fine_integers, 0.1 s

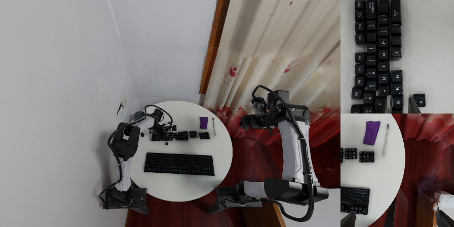R 275 -347 319, 46 2 -89, 3 -100 -1, 92. L 374 84 48, 0 -49 -87, -100 1 -1, 22. Camera -127 53 883, 65 1 -76, -1 -100 -2
27498,-34709,31906,-30347,-468,-7461,9180,37440,8390,4758,19220,-19479,5125,2193

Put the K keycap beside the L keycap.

27505,-34698,31932,-30341,-480,-7479,9180,37376,7076,4669,19364,-19273,5068,2144
